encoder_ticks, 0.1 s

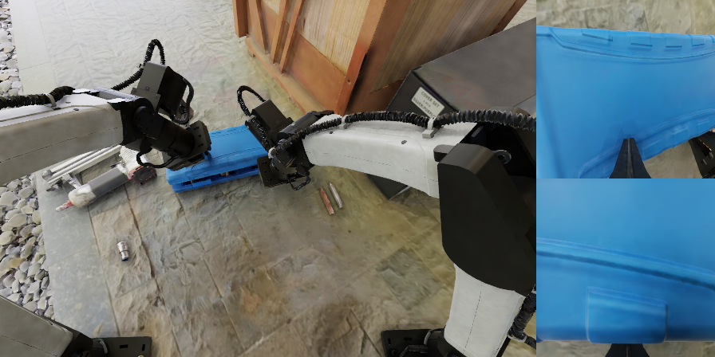R joints 40 121 85 -38 8 23, 365 -33 23, 31 8 -95, 27 -96 1, 0. L joints -20 104 73 -34 12 -37, 386 131 82, 31 -34 -89, 18 -90 41, 0. Camera 45 4 561, 50 -2 -86, -2 -100 1
2503,3420,3015,1621,2140,2313,0,1815,3232,2878,1656,2187,1625,0

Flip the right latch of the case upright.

2500,3436,3041,1610,2139,2312,0,1808,3269,2866,1659,2190,1621,0
